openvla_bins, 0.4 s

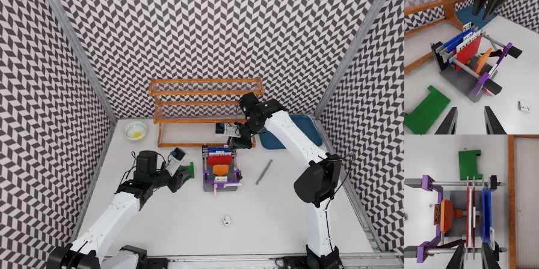R 111 46 840, -49 53 70, -1 -80 60, 22. L -55 143 795, 73 -6 68, 61 51 -61, 33. Camera 875, -2 -63 -77

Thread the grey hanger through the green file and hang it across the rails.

134 124 129 122 153 155 78 128 128 128 128 128 128 92
